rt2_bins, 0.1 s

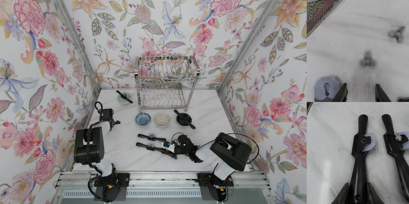R 171 -5 13, 15 84 -53, 99 -16 2, 26. L 361 418 30, 46 42 -78, 62 -79 -6, 41. Camera -113 69 887, 62 -1 -78, 0 -100 1

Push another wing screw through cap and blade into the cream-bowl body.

0 129 127 126 127 129 126 255 129 130 127 128 128 129 146
